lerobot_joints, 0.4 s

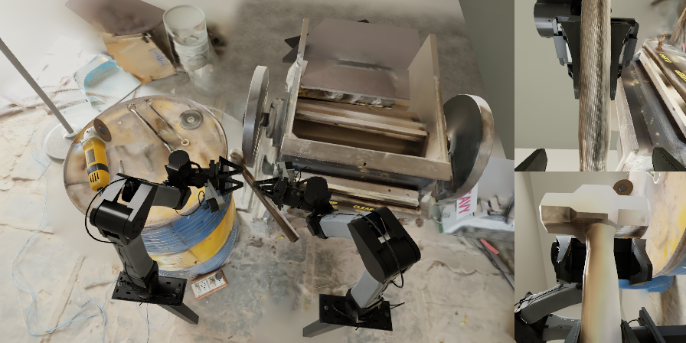R joints 32 100 36 61 -45 89, 289 18 183, 21 98 -3, -1 -2 -100, 27. L joints -13 102 37 62 70 89, 320 73 177, 11 -99 -2, -6 1 -100, 81. Camera -148 -12 988, 52 3 -85, 10 -99 2
{"right_j1.pos": 32.4, "right_j2.pos": 99.5, "right_j3.pos": 36.4, "right_j4.pos": 61.2, "right_j5.pos": -45.3, "right_j6.pos": 89.0, "right_grip.pos": 30, "left_j1.pos": -13.1, "left_j2.pos": 102.2, "left_j3.pos": 37.5, "left_j4.pos": 62.2, "left_j5.pos": 70.4, "left_j6.pos": 89.1, "left_grip.pos": 88}

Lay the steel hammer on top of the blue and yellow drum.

{"right_j1.pos": 32.4, "right_j2.pos": 99.5, "right_j3.pos": 36.4, "right_j4.pos": 61.2, "right_j5.pos": -45.4, "right_j6.pos": 89.0, "right_grip.pos": 0, "left_j1.pos": -19.9, "left_j2.pos": 98.1, "left_j3.pos": 32.6, "left_j4.pos": 64.6, "left_j5.pos": 51.5, "left_j6.pos": 88.2, "left_grip.pos": 70}
